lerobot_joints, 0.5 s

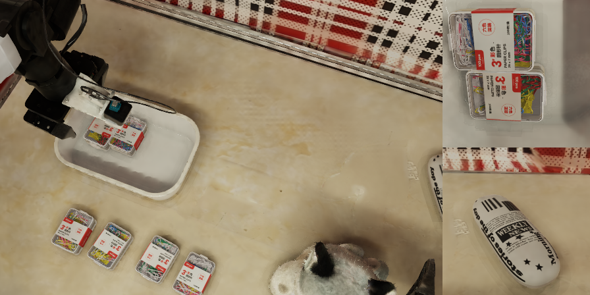R joints 3 90 15 63 4 -2, 378 -303 110, 98 -4 -22, -3 -100 5, 90. L joints 5 120 114 -78 4 100, 426 337 138, 10 -7 -99, -99 9 -11, 85. Camera 169 -13 787, 38 16 -91, 36 -93 -1
{"right_j1.pos": 2.5, "right_j2.pos": 89.9, "right_j3.pos": 15.2, "right_j4.pos": 62.7, "right_j5.pos": 4.3, "right_j6.pos": -1.5, "right_grip.pos": 100, "left_j1.pos": 5.5, "left_j2.pos": 120.3, "left_j3.pos": 113.6, "left_j4.pos": -77.7, "left_j5.pos": 3.7, "left_j6.pos": 100.5, "left_grip.pos": 94}

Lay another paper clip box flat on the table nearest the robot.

{"right_j1.pos": 2.5, "right_j2.pos": 89.9, "right_j3.pos": 15.2, "right_j4.pos": 62.7, "right_j5.pos": 4.3, "right_j6.pos": -1.5, "right_grip.pos": 100, "left_j1.pos": 6.3, "left_j2.pos": 125.2, "left_j3.pos": 118.3, "left_j4.pos": -80.1, "left_j5.pos": 3.3, "left_j6.pos": 101.7, "left_grip.pos": 94}
